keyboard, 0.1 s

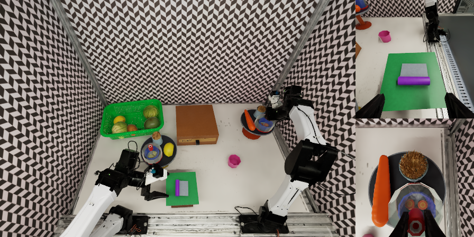R 468 693 573, 0 86 50, 100 0 0, 20. L -64 700 229, 87 49 0, 0 0 -100, 81. Camera 892, -1 77 63, 100 2 0

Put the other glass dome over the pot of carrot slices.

R> x20
